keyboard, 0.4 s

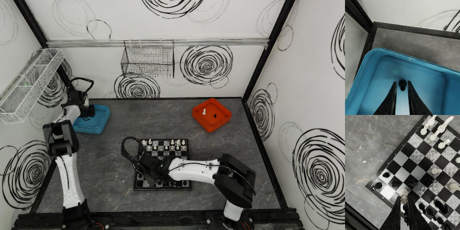R -91 825 325, -29 90 32, 76 1 65, 13. L -516 853 731, -11 81 58, 98 0 18, 22. Camera 896, 0 77 64, 100 0 0

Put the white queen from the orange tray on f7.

R> x4 L> r1 x1
